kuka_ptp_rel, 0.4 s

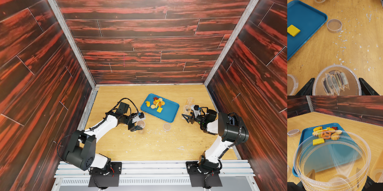R joints -18 105 28 50 -63 -20, 366 -268 79, 66 72 -22, 72 -69 -8, 65. L joints -22 83 49 -29 42 52, 253 84 118, 7 -75 -66, -100 -10 1, 66. Camera -112 56 881, 64 1 -77, -1 -100 -1

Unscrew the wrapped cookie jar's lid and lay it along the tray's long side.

R: PTP_REL {A1 -0.08, A2 2.56, A3 -0.04, A4 -1.19, A5 -0.35, A6 -0.03}
R: GRIP(53.2)
L: PTP_REL {A1 0.03, A2 -0.67, A3 3.01, A4 -6.20, A5 0.48, A6 1.02}
L: GRIP(25.6)
